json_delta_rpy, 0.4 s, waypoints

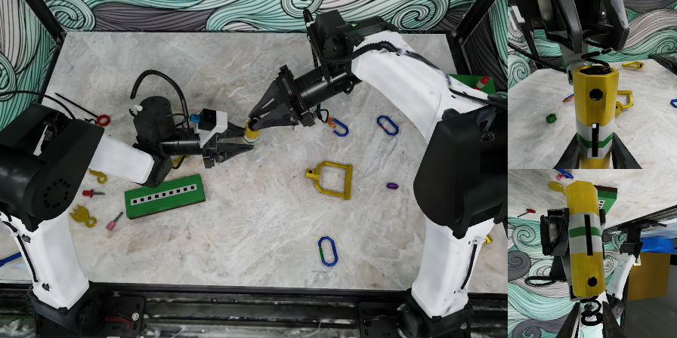R 332 -10 197, -30 87 -39, -93 -36 -9, 19. L 340 15 110, 9 -99 -7, -99 -8 -12, 28. Camera -2 -18 698, 42 3 -91, 2 -100 -2

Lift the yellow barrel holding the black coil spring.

{"right": {"position": {"x": 0.3, "y": -0.8, "z": -5.1}, "rotation": {"roll": -1.4, "pitch": -0.4, "yaw": 0.0}, "grip": 0.34}, "left": {"position": {"x": 0.0, "y": 0.0, "z": -0.3}, "rotation": {"roll": 0.0, "pitch": 0.1, "yaw": 0.0}, "grip": 0.00}}
